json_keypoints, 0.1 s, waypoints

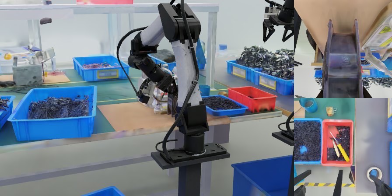R 277 -277 304, 46 1 -89, -1 -100 -2, 92. L 325 150 108, 4 -69 -72, 100 5 1, 39. Camera -838 697 455, 90 -34 -28, -35 -94 0
{"right": {"points": [221.5, -278.8, 410.0, 277.9, -221.3, 305.0, 276.4, -333.1, 302.5]}, "left": {"points": [320.1, 232.4, 195.1, 354.2, 151.0, 108.7, 295.7, 148.0, 108.3]}}

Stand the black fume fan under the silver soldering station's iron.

{"right": {"points": [221.4, -278.8, 410.1, 277.9, -221.3, 305.0, 276.5, -333.1, 302.6]}, "left": {"points": [316.3, 221.8, 190.7, 330.7, 139.2, 104.3, 310.8, 137.7, 104.7]}}
